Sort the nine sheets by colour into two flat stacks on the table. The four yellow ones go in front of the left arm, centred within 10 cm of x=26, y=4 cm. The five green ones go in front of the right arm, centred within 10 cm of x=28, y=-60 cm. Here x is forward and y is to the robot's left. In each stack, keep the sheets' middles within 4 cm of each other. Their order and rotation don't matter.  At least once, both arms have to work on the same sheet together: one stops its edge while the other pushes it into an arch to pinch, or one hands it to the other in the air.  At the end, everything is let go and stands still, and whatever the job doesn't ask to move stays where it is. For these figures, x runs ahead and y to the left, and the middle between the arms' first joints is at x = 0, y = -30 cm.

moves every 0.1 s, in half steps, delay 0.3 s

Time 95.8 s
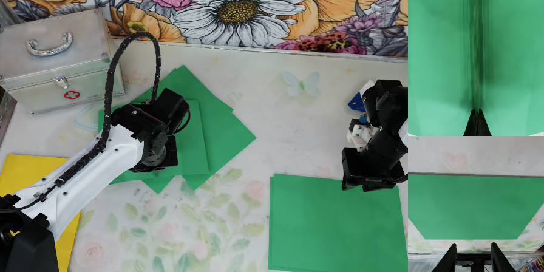C567 R582668289499597475600500493040 L474681307491598515599507515002

L514458521513500491498
L507482512508500495498
L502502502
L502510500
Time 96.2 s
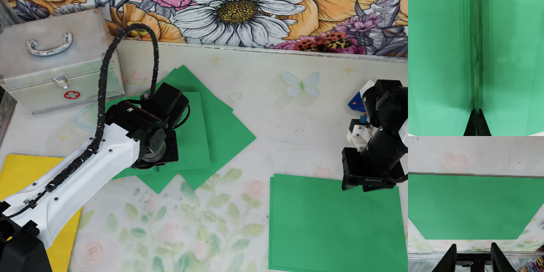C567 R582668289499597475600500493040 L476674310494598520599502516002

L500510500
L500510498
L498510496
L498510496
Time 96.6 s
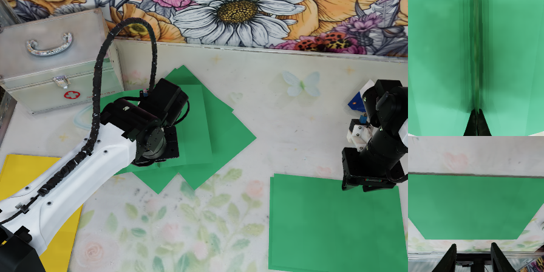C567 R582668289499597475600500493040 L477672311496597523599500516002

L498510496
L498508496
L498506498
L498506498
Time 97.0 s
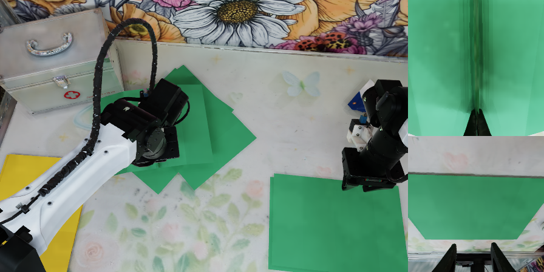C567 R582668289499597475600500493040 L477672311496597523599500516002

hold
hold
hold
hold
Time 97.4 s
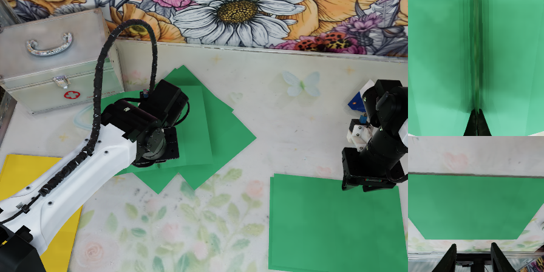C567 R582668289499597475600500493040 L477673311496597523599500516002

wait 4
R484498501500510500500 L509502485498512500498
R468494500500520500500 L516502473498524500498
R430488501500546500508 L536500441500552500498
R392480500500566502508 L556486420502578498498
R362472500500586502508 L573468405506598494498
R350464501502602502500 L585456406509608487498
R348458503504608502506 L585460404509612487498
